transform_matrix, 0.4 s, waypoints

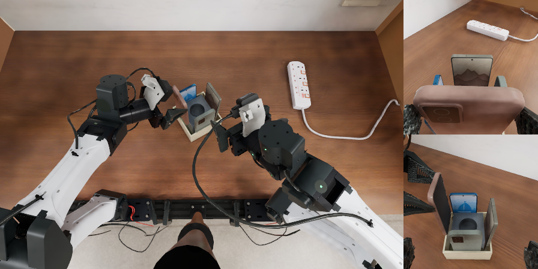R 216 -79 291, 78 48 -41, 51 -86 -3, 90. L 298 64 218, 46 -80 -38, -87 -50 0, 77. Camera -17 -2 806, 34 -1 -94, 0 -100 1
right matrix: 0.366 0.512 0.777 0.216 0.188 -0.859 0.477 -0.079 0.911 -0.028 -0.411 0.291; gripper: 0.090
left matrix: 0.190 -0.865 0.464 0.298 -0.325 -0.501 -0.802 0.064 0.926 0.002 -0.377 0.218; gripper: 0.077

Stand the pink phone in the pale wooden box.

right matrix: 0.367 0.512 0.777 0.216 0.189 -0.859 0.477 -0.079 0.911 -0.028 -0.411 0.291; gripper: 0.091
left matrix: 0.191 -0.865 0.464 0.301 -0.322 -0.502 -0.803 0.061 0.927 0.004 -0.374 0.185; gripper: 0.036
